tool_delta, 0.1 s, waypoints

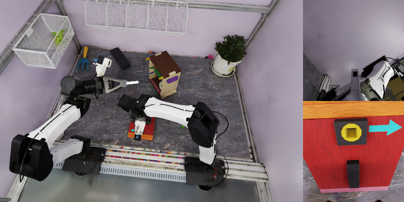R -31 801 353, 1 97 25, -99 -3 16, 39. L -101 532 385, 99 -15 2, -11 -82 -57, 28. Camera 888, 2 87 50, 100 -2 0

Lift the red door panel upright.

R500500501503498497501 L486497489502501468472
